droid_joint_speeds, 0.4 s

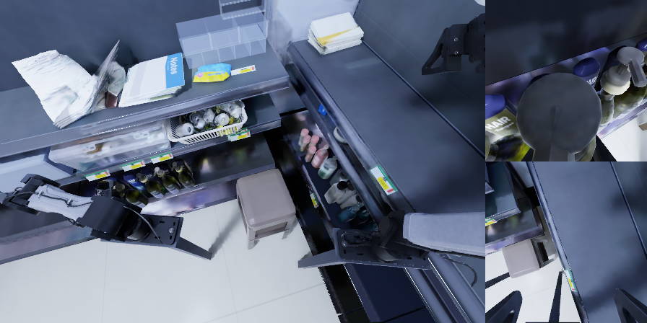R joints -13 76 99 -84 -5 -13, 277 -354 831, 48 -1 -88, 2 -100 2, 92. L joints 79 188 99 12 63 75, 217 646 210, 89 -9 -45, -9 -100 2, 36. Camera -84 -1 1078, 49 8 -87, 8 -100 -5

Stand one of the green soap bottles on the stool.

[0.00, 0.00, 0.00, 0.00, 0.00, 0.00, 0.00, 0.02, -0.01, -0.01, -0.06, 0.00, 0.05, 1.00]
